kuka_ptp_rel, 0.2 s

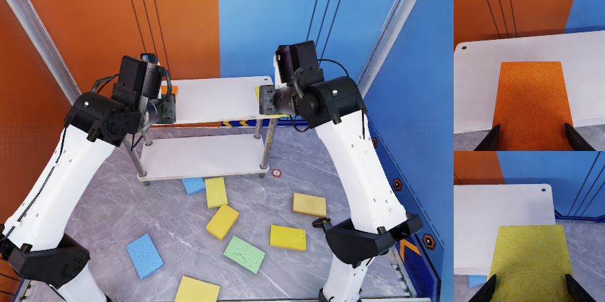R joints 24 107 141 -71 14 12, 430 -158 424, 80 9 -59, 9 -100 -2, 63. L joints -31 102 130 -64 -25 -16, 416 135 419, 84 0 -54, -2 -100 -3, 56. Camera -75 -26 810, 65 -1 -76, -2 -100 0

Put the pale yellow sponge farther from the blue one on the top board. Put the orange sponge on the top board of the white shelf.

R: PTP_REL {A1 -0.92, A2 3.70, A3 -1.62, A4 5.67, A5 -0.83, A6 -0.84}
R: GRIP(23.0)
L: PTP_REL {A1 2.14, A2 2.36, A3 -2.42, A4 4.10, A5 1.72, A6 0.56}
L: GRIP(13.9)
